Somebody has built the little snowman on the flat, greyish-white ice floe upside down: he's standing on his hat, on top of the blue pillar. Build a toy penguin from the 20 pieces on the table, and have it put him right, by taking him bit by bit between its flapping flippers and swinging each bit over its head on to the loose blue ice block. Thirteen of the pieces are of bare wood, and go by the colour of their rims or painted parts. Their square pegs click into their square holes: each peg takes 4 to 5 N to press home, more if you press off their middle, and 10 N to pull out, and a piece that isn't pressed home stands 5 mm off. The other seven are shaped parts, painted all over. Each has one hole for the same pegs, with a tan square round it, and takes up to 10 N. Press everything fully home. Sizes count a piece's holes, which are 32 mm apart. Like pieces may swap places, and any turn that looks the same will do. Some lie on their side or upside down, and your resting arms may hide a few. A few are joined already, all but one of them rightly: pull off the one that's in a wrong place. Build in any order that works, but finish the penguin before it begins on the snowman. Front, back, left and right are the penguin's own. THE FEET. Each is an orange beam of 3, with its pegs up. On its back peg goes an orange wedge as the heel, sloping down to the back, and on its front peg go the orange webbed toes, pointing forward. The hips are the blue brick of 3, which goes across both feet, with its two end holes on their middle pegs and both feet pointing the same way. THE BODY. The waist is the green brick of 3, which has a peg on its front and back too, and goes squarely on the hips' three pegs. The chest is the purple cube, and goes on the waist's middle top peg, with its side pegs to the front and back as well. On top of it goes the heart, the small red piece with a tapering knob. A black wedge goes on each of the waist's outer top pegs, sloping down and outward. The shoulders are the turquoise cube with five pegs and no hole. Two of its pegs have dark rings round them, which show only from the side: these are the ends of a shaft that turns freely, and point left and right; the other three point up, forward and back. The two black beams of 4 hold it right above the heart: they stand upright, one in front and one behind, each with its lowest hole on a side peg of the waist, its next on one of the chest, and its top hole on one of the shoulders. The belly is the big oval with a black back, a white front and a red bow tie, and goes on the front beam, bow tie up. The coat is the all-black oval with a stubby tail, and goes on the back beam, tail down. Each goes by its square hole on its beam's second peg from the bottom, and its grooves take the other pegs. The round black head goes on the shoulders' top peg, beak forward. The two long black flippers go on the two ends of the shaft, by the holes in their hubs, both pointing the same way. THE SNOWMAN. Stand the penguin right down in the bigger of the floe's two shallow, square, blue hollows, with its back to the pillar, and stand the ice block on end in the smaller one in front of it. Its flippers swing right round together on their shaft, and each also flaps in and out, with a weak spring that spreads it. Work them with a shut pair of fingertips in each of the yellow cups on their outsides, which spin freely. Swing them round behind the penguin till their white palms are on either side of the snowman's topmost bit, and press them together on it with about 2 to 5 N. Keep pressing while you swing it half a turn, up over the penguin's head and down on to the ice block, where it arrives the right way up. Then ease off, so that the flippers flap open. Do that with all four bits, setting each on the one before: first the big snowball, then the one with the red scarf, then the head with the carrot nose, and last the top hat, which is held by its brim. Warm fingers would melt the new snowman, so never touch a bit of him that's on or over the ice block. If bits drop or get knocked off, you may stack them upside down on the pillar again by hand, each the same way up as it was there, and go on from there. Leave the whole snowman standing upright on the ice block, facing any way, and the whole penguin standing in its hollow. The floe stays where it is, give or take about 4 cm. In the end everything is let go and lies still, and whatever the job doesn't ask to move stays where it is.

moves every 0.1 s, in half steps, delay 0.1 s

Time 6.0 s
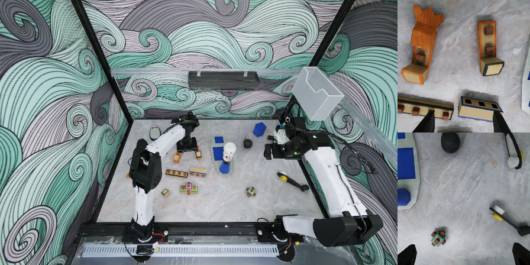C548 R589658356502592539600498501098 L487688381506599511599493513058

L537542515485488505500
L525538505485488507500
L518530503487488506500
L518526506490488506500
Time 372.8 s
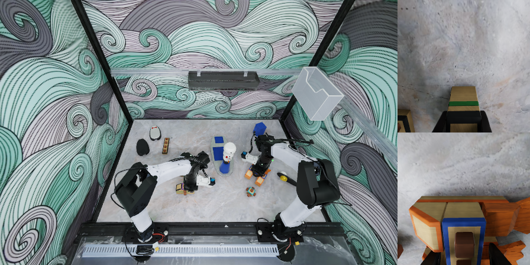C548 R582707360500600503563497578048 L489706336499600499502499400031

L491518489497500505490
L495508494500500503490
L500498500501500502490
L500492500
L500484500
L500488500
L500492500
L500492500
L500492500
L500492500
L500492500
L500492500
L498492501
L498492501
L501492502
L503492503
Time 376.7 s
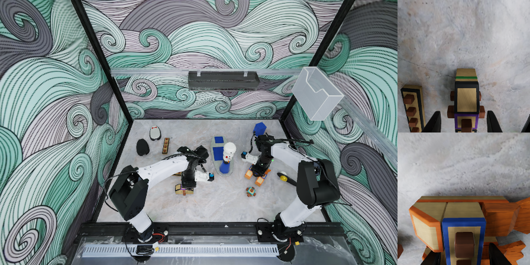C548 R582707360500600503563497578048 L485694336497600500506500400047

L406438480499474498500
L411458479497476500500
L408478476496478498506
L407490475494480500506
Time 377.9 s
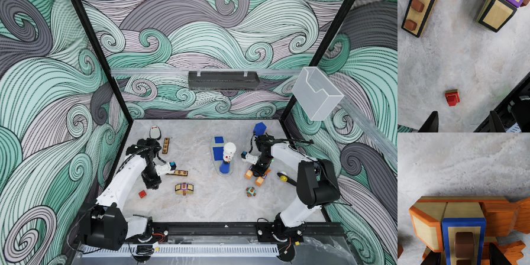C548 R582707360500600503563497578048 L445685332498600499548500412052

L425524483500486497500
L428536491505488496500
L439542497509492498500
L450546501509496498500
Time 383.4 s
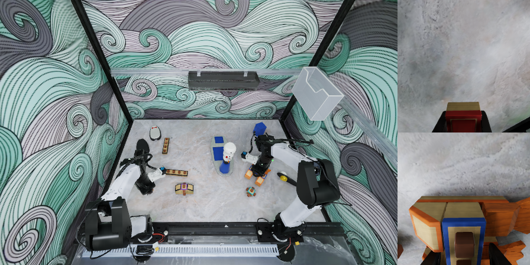C548 R582707360500600503563497578048 L436702331498600499570501429031

L566460503500452497490
L571458505502450499490
L573458505500446497490
L565462505500452500490
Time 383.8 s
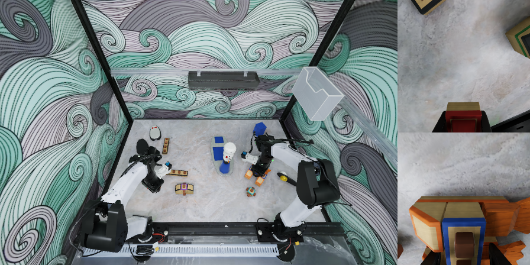C548 R582707360500600503563497578048 L447697331499600500582501443031

L568464505499448498490
L569464504497444500490
L565466505497452500490
L566462506499450498490
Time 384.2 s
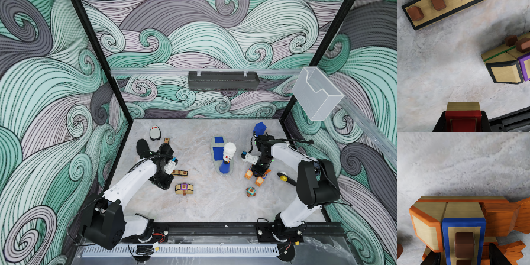C548 R582707360500600503563497578048 L457693332500600500590500457031

L571462505497446500490
L564464503498452501490
L561468503498454501490
L548472501498456501490
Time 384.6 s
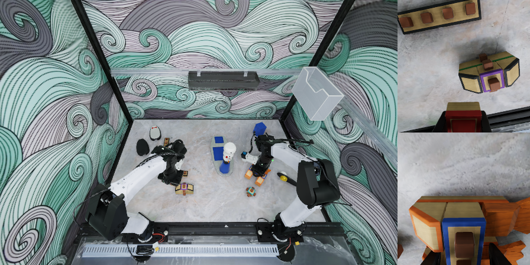C548 R582707360500600503563497578048 L470688334501600499597499477031

L544474502498462501490
L537476503498468501490
L528490502500474503490
L521502500500478503490
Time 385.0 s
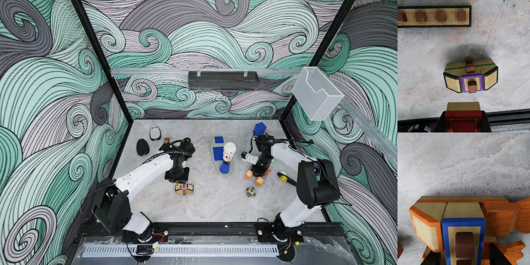C548 R582707360500600503563497578048 L478685334501600499600499492031

L517508498500482503490
L514506501501486502490
L511510504501490502490
L507514505503494500490
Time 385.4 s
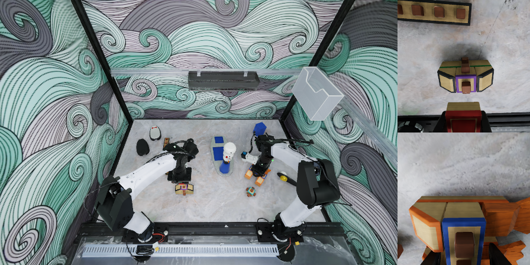C548 R582707360500600503563497578048 L480686334500600498600500500031

L505518503
L504518502
L505510503
L505506503
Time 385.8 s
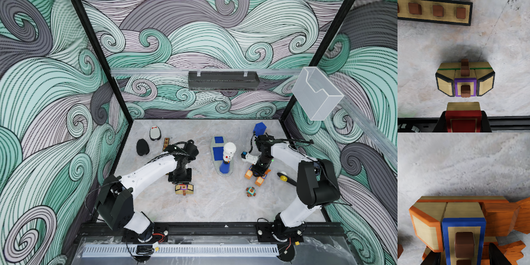C548 R582707360500600503563497578048 L480688334500600498600500501031

L505502503
L504502502
hold
hold
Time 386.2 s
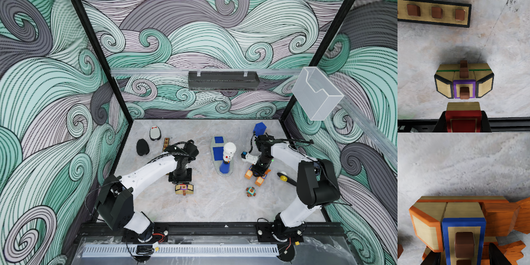C548 R582707360500600503563497578048 L480689334501600498600499501031

hold
hold
hold
hold
hold
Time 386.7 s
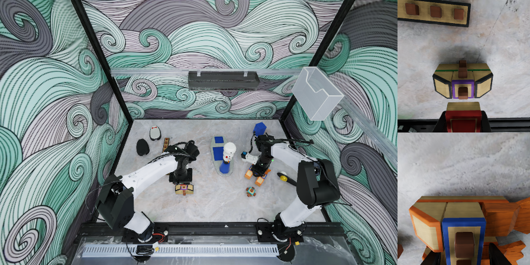C548 R582707360500600503563497578048 L481689334501600498600499502031

hold
L497504500
L497510500500502503490
L499516498
L499518498498504504490
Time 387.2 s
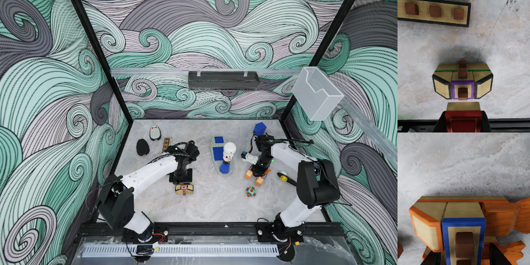C548 R582707360500600503563497578048 L481690334500600498600500502031

L497518500
L496516501
L496514501
L497514503
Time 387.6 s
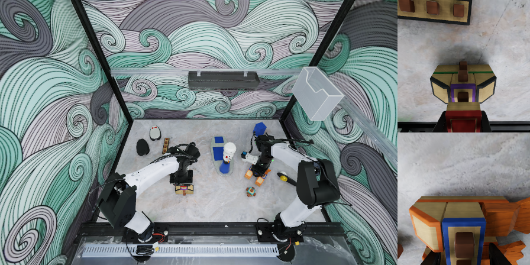C548 R582707360500600503563497578048 L481692333499600497600501501031

L497508503
L497506503
L498502501
hold
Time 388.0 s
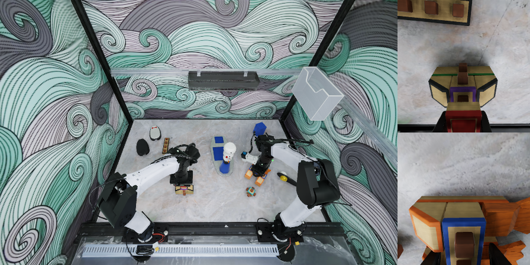C548 R582707360500600503563497578048 L481694334499600497600501501031

hold
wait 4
L497506500
L497510500
L499514498
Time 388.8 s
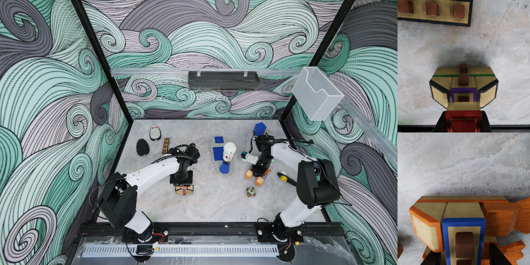C548 R582707360500600503563497578048 L481694334499600498600501501031

L500514500
L501512502
L501512502
L498510501
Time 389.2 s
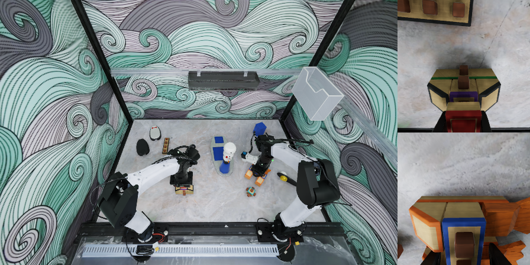C548 R582707360500600503563497578048 L481696334499600498600501501031

L498504501
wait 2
L500506500
L499510498
L496518495497500503490
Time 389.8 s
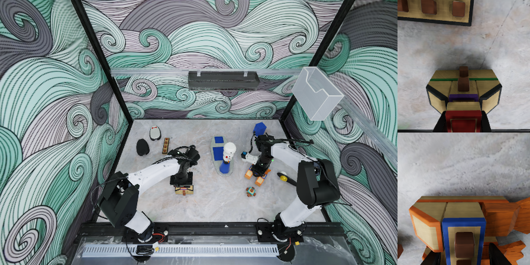C548 R582707360500600503563497578048 L481697333499600498600501500031

L492522491494500505490
L490524488492500507490
L488526486491500508490
L490524485491500505490
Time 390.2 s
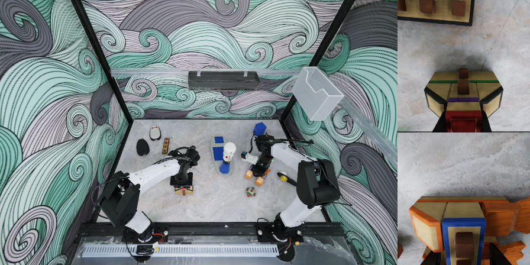C548 R582707360500600503563497578048 L480698333498600498600502500031

L490524485490500504490
L488524486493500504490
L490524485494500505490
L490524485494500508490
L490524488494500511490
L490522488491500511490
L488522486488500510490
